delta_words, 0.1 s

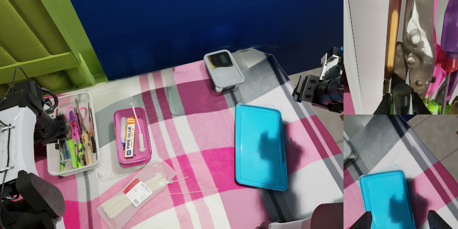R 383 540 295, 12 91 39, 95 1 -31, 70. L -377 717 230, -4 100 -3, 93 5 38, 28. Camera 757, 0 91 41, 100 0 0

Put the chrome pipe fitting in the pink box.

R open 1 L down 2 tipaway 0 open 1
